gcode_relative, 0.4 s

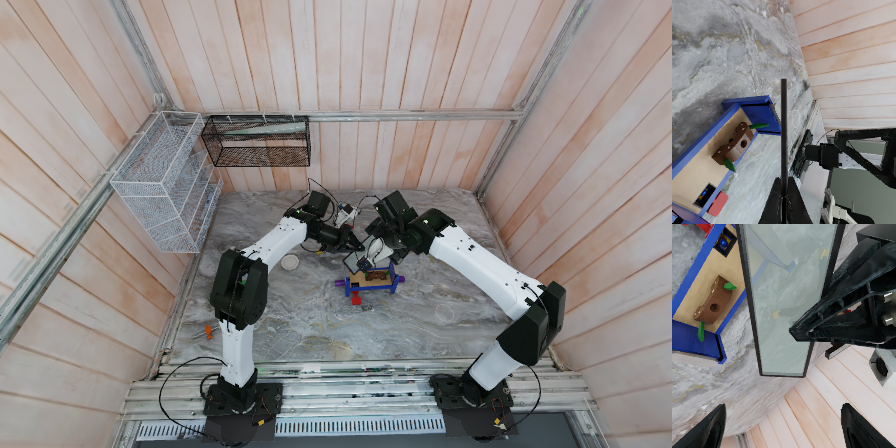R 347 -77 225, 50 18 -85, 59 65 49, 80. L 356 -23 178, -14 -88 -46, -32 -40 86, 4. Camera -117 59 880, 63 -1 -78, -2 -100 0

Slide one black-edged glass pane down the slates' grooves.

T1 G91 G1 X0.2 Y0.1 Z-0.7 A-0.1 B0.1 C0.0 S80.5
T2 G91 G1 X0.5 Y0.7 Z-0.8 A0.2 B0.1 C0.1 S0.0
